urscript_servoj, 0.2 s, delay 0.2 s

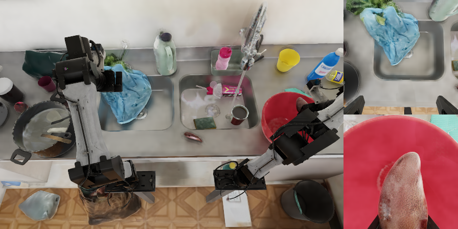R joints -59 94 87 -77 -18 -66, 211 -474 325, 33 7 -94, 14 -99 -2, 44. L joints 13 77 99 -83 6 11, 280 278 457, 50 1 -87, 0 -100 -1, 95. Camera -152 44 1037, 47 1 -89, -2 -100 -2
servoj([-1.0232, 1.6392, 1.5245, -1.3354, -0.3180, -1.1518]) # right
rq_move(136) # right
servoj([0.2309, 1.3384, 1.7214, -1.4429, 0.1057, 0.2001]) # left
rq_move(0) # left

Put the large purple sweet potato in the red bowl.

servoj([-1.0299, 1.6276, 1.5326, -1.3267, -0.3398, -1.1296]) # right
rq_move(149) # right
